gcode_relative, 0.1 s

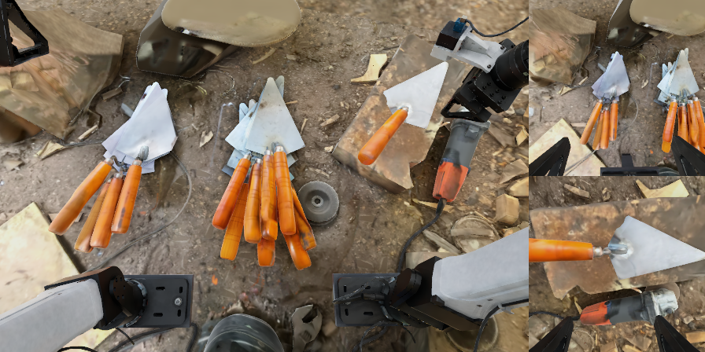R 345 -356 203, 17 14 -98, 77 -64 4, 77. L 272 271 423, 44 -2 -90, 0 -100 2, 95. Camera 59 -4 667, 29 0 -96, -1 -100 0

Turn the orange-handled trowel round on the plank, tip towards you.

T1 G91 G1 X2.9 Y12.6 Z-2.5 A-0.2 B0.1 C10.2 S67.3
